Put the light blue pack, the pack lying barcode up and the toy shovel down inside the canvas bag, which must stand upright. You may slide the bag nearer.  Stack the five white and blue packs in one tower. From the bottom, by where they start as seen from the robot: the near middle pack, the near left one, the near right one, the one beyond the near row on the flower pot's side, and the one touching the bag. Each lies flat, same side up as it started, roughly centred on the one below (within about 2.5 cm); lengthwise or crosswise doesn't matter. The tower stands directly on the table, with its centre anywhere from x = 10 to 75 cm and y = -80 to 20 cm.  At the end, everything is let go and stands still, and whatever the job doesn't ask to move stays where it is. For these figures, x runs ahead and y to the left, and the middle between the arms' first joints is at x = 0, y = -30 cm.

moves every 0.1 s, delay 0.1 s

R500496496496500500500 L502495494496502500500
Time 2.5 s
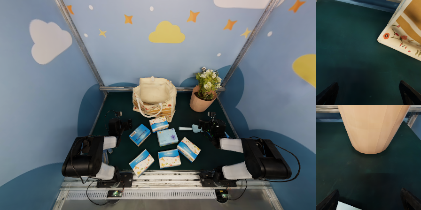C550 R596681362502548587600500498094 L437685361502553585598482509095

R500491491492500500500 L504491488491504501500
R496477492492497498500 L509481480490511503500
R492464496494494496500 L513473477491517505500
R481470495493488492500 L516481469490523506500
R472483490490482489500 L518493461488526507500
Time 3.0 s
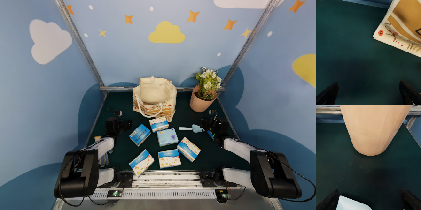C550 R594670360501551586600497501094 L439676355509558581599486499095

R466496486487479488500 L519500455486527508500
R465500485486478488500 L521500453486528508500
R465498485488478488500 L522496452488529507500
R465496486489478488500 L521494452490529507500
R476496489492484491500 L517496463492522505500
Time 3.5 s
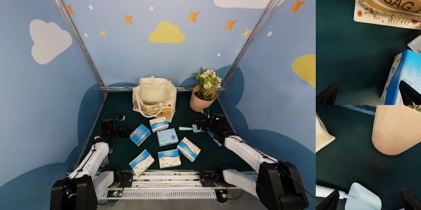C550 R581670355488564576595484528094 L445675339525570567596494472095

R478496490493485491500 L517496462493522504500
R477496489492484491500 L517495459494522503500
R478494491494486493500 L515492464496520502500
R475493491493484492500 L515487462498520503500
R472497489491483490500 L516485460498521503500
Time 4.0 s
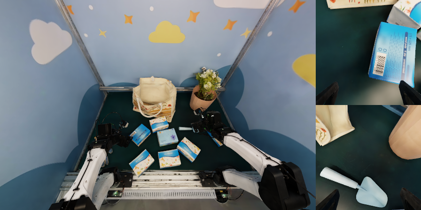C550 R571668351481573566585478548094 L449675324534577554586497450095

R467497487489480488500 L517490469500518503500
R467497486489480487500 L519497479501515502500
R470499484488480487500 L515501488500510500500
R471500482488480486500 L511502492499507499500
R472501481488480486500 L506502494498504499500
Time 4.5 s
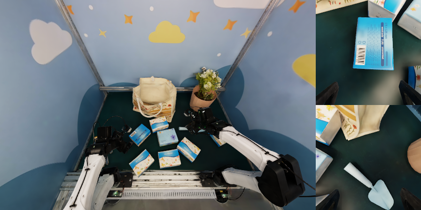C550 R556667347476583551565475572094 L453673319538577551580500440095

R472501480488480486500 L505501495499503499500
R473502480488479486500 L505501495499503499500
R473502480488479486500 L505501495499503499500
R474503479488479486500 L504501495499503499500
R474502479487479486500 L503500496
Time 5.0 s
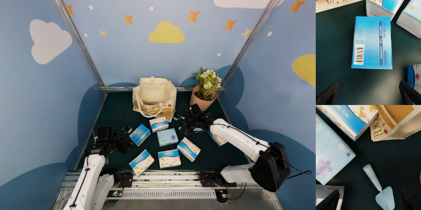C550 R543667341478592533539477589094 L454673318539578549579500438095

R475502479487479486500 L503500498
R476501479487479486500 L502499499
R476501477488479485500
R476500477488479485500
R476501478488479485500
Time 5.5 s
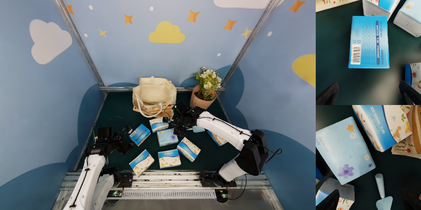C550 R530666337484597518513484598094 L454673317540577549578499437095

R478501479488479485500
R490502483490486488500
R493504483491487489500
R494504483491488489500
R490504485492488490500
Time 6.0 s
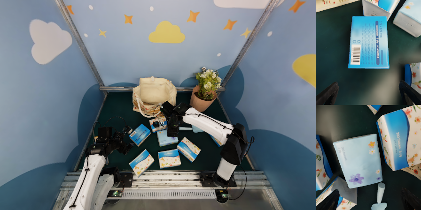C550 R520666333492599508490492599094 L454673317540577549578499437095

R492504486493490491500
R498507487494492492500
R501507490495494493500
R501508491495495494500
R499509492496495494500
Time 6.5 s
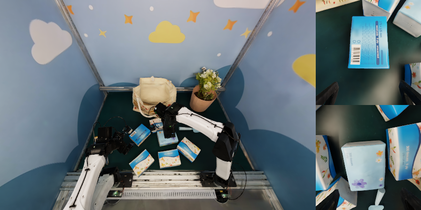C550 R516668331496600504482496598094 L454673317540577549578499437095

R498509492496495495500
R498508492496495495500
R499507493496495495500
R500505494497496496500
R502503494497497496500
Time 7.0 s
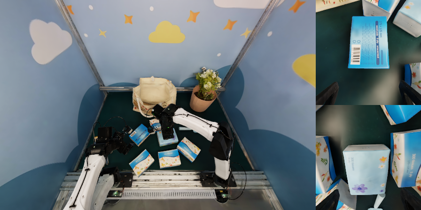C550 R514671330498600502478497598094 L454673317540577549578499437095

R504502494497498496500
R504502495497499496500
R504502494497499496500
R504502494497499496500
R504502495497499497500
R503501496498499497500
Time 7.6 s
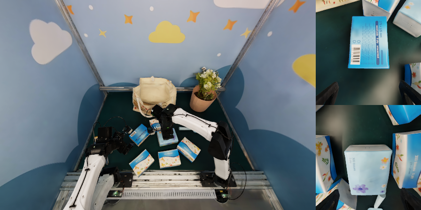C550 R515671329501600500477500597094 L454673317540577549578499437095

R502500498
hold
hold
hold
hold
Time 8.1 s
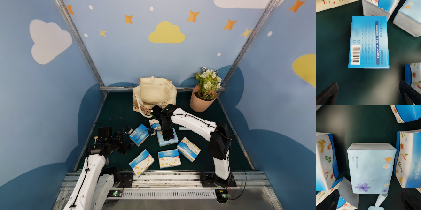C550 R515671328502600499477501597094 L454673317540577549578499437095

hold
R500510505501501502500 L504501510502500500500
R500519509502502503500 L508503520503499500500
R502526508502503502500 L510508524503499500500
R502527506501503502500 L508513523503498500500
R502523506501503502500 L505516520503497501500
R503522505501504502500 L504515518503497501500
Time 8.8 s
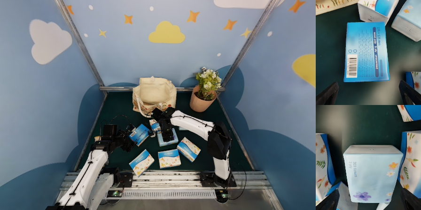C550 R516679329502600500477501597094 L460678323543577547575498434095

R504516504500503501500 L504513518504497501500
R504510502 L504514518503496501500
R502505503 L504514516503496501500
R503505502 L504514516503496501500
R504505502 L503513515503497501500
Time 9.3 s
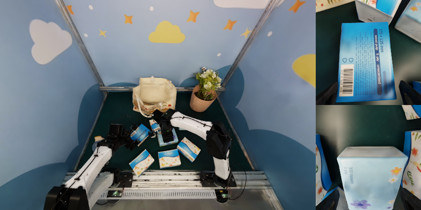C550 R516681329501600500477500597094 L463683326543577547575498434095

R504505501 L502512514502497501500
R504504501 L501510513502497501500
R503503501 L500509510502497501500
L500509507502497501500
L500510505501498501500
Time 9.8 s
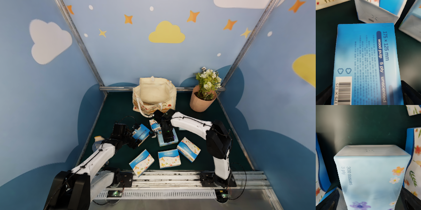C550 R517683329502600500479501598094 L465687329543577547575498434095

L500511505
R499498500 L499509504500498502500
R499498499 L498507503
R500498499 L497504503
L497503503
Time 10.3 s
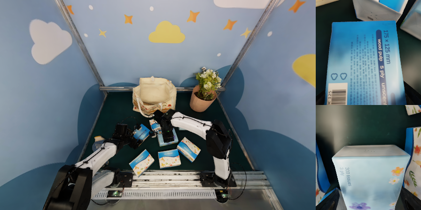C550 R517683329502600500479500598094 L466689330543577547575498434095

R500498499 L497504502
L497504502
L497504501
L498503501
hold
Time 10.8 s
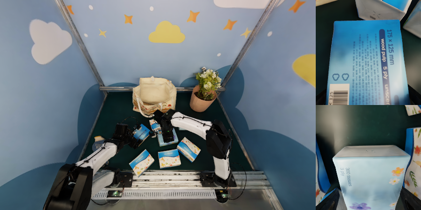C550 R517683329501600499479501598094 L465690330541578548576499435095

hold
hold
hold
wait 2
R501498501 L500500499499500500493
R502499503 L500500499499500500493
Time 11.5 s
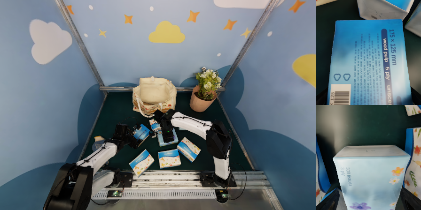C550 R517683329501600500479501598094 L465690330541577548576500435092

R502499502 L500500499499500500486
R502500502 L499500500500500500486
R500502501 L499500499500500500486
R498505501 L499500499500500500486
R498508501 L499491494497500500486
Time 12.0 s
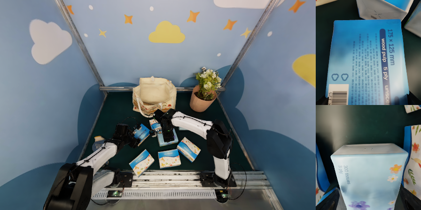C550 R518683330501600500480501598094 L465690330541577548576500435080

R498510501 L498483489494501501493
R498513501 L494471492496500502493
R497515502 L491462500500500502493
R497515502 L480460507505497503490
R497516503 L471462510507496504490
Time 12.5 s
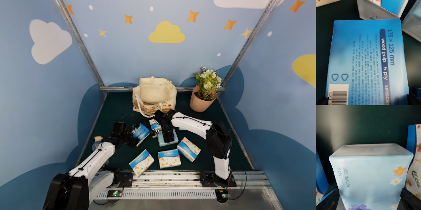C550 R518685330501600500480501598094 L461680329538579548579500438080

R497515502 L475472508506497504490
R497515502 L475472507506497504490
R497517502 L473470508508496504490
R498518501 L466464510510494505490
R498517501 L476467510509497504490
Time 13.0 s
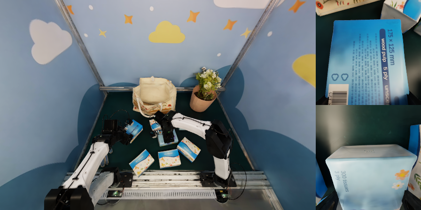C550 R518687330501600500480500598094 L449674331529579554585505447080

R498515501 L479465510510496503490
R499513501 L478463509510495502490
R499512500 L472456510512491502490
R500512500 L479460510511494502490
R500511500 L488455511512495500490
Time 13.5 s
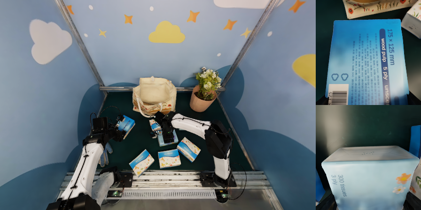C550 R518688330500600501480499598094 L438663334519575564590513459080

R500510500 L493452512513494498490
R500508500 L492444514514491496490
R500506499 L493450513513492496490
R500505499 L498450513513493494490
R500504500 L503450513512493492490
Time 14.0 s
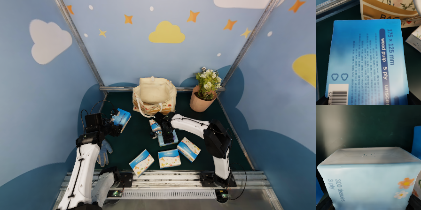C550 R518689330500600500480500598094 L436651337516568572593513467081

R500503500 L507443515513493491490
R500503500 L506449514513495493490
L509450514512495492490
L511452515510495490490
L515443519511495489490
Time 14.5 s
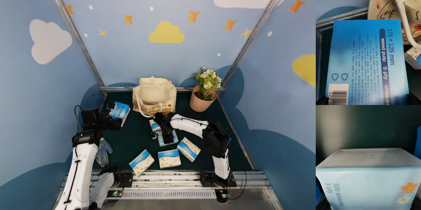C550 R518691330501600499479501598095 L439638341517560578596506474081

R500498500 L510452516510495491490
R500498500 L510455516509495490490
R500497500 L512456517508495489490
R500497500 L516448521509495488490
R500497500 L512455517508496491490
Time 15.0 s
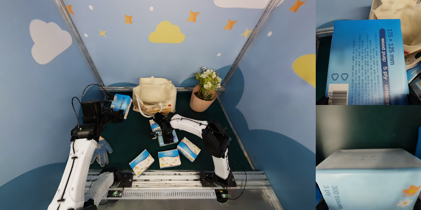C550 R518691330501600499479501598095 L446625348522554582597494478081

R500497500 L512456517508495490490
R501497500 L514456520506495489490
R501498500 L519452524506495488490
R501498500 L513459518506496491490
R500498500 L514463518505496491490
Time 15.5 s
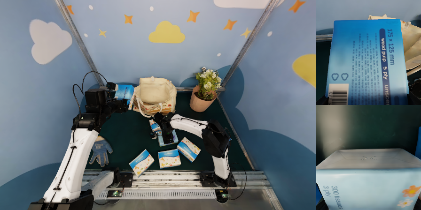C550 R518691330501600499479501598095 L453613355526549583597483480081

R500498500 L517464521504496490490
R500498500 L523459527504496489490
R500498500 L517466520505496491490
R501498500 L517470520504496492490
R501498500 L519471522503497493490
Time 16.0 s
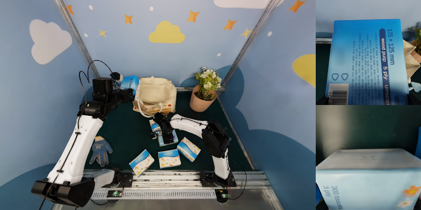C550 R518691330501600499479501598095 L462606364529548583594472484081

R500498500 L527467529503498492490
R500498500 L519473522503498494490
R500498500 L520481520502498495490
R501498500 L522485521501499497490
R501498500 L530484527501500497490
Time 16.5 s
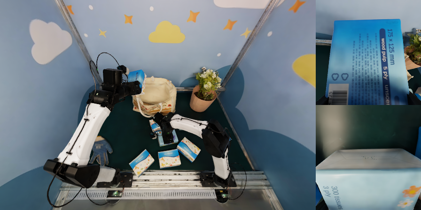C550 R518691330501600499479501598095 L471603373532549581593466484080

L523486522
L521493520501501500490
L521497520500502502490
L527498525500503503490
L522498520501502502490
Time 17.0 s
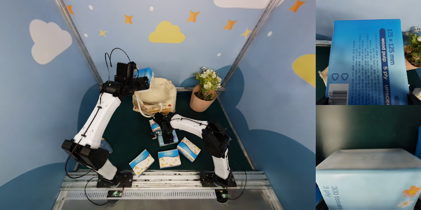C550 R518691330501600499479501598095 L483605383535553577592465482081

L519507518500503505490
L516511517499503507490
L520512521500505508490
L519521521499505510490
L516528519497506511490
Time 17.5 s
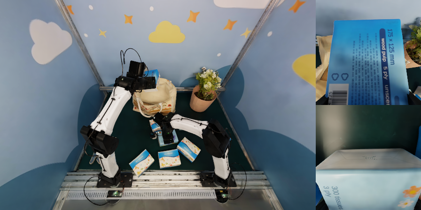C550 R518691330501600499479501598095 L491616390535562570593471479080

L510523515498504510490
L507522514498504511490
L506523513498504511490
L505514511500504509490
L503521509499504510490
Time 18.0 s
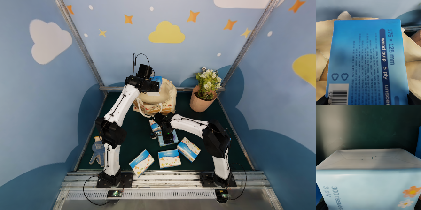C550 R518691330501600499479501598095 L494628395531571563595479477081

L501525509498504511490
L500527509497504511490
L499529510497504511490
L498529507496504511490
L496526506497504511490
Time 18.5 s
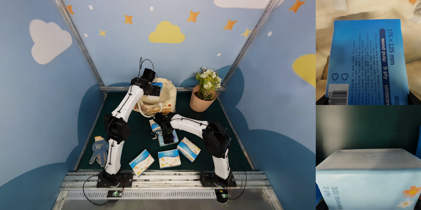C550 R518691330501600499479501598095 L494643396524580554596488475081

L495523505497504511490
L494523504497504511490
L493524503496504511490
L492526502496504511490
L491526502495503511490
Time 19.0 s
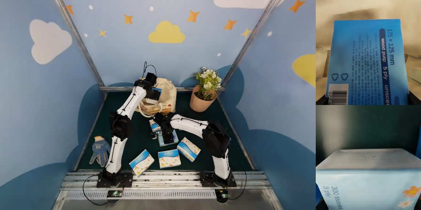C550 R518691330501600499479501598095 L492656396515588545596498472081

L490527501495503511490
L489527501495503511490
L488525499495503511490
L489518500496503509490
L490515500497503508490
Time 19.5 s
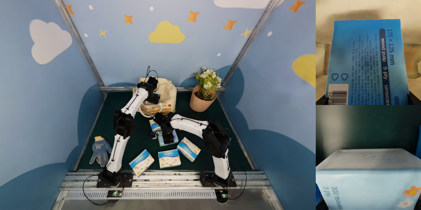C550 R518691330501600499479501598095 L489666395508592537595504469081

L491512501498502507490
L492509501498502506490
L493508501499502505490
L494508501499501505490
L493508501499501505490
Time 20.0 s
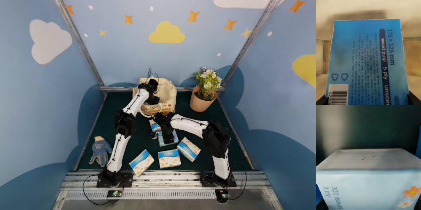C550 R518691330501600499479501598095 L488669395505594534594507467081

L493510501498501505490
L493513500497501506490
L493512500497501505490
L494506501499501504490
L495500502501501503490
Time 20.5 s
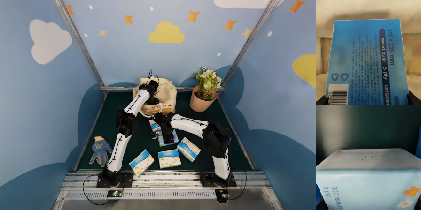C550 R518691330501600499479501598095 L487674394502595531594509466081

L495498503501501503490
L495497503
L496497503
L496498503
L497501501
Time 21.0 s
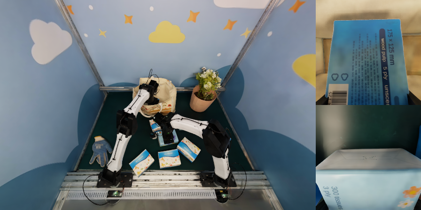C550 R518691330501600499479501598095 L487672395501595532593511466081

L497503500
L498503500
L499502500
hold
hold
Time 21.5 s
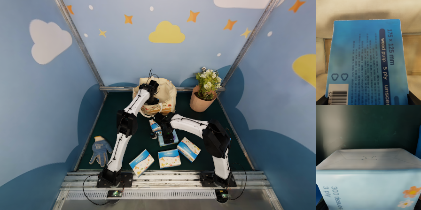C550 R518691330501600499479501598095 L486673394499595531593512465081

L500498501
L500497501
L501498501
L501498501
hold
hold
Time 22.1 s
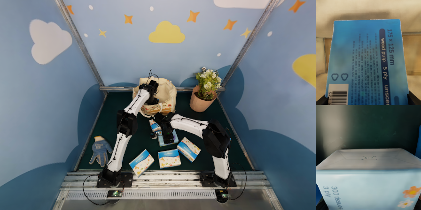C550 R518691330501600499479501598095 L486673395500595532593512466081

hold
hold
hold
R499500500500500500493 L500501499500500500515
R499500500500500500493 L500501499500500500515
R500500500500500500486 L500501499500500500510
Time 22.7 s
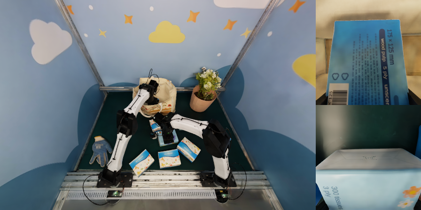C550 R518691330501600499479501598090 L486673395500595532593512466094

R500500501500500500486
R500500501500500500486
R499500500500500500493
R501488498499500499493 L507485504505499494500
R504476496498500498493 L514470508509498489500
